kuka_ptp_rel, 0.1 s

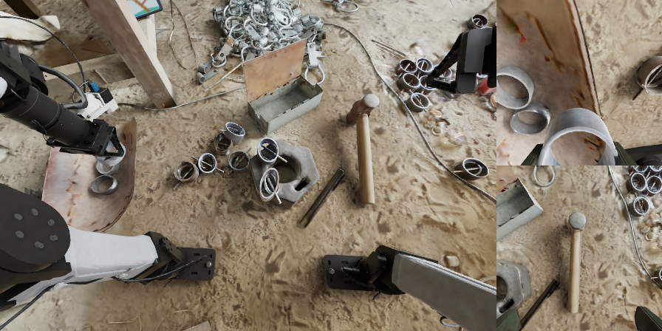R joints -12 77 98 -83 -6 -12, 280 -272 307, 49 1 -87, 2 -100 1, 92. L joints 35 91 77 -76 4 41, 234 378 136, 4 -6 -100, -11 -99 5, 53. Camera 38 26 542, 38 6 -92, 5 -100 -4

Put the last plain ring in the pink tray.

R: GRIP(92.2)
L: PTP_REL {A1 2.73, A2 -0.38, A3 -0.46, A4 -0.23, A5 -0.37, A6 1.87}
L: GRIP(11.8)
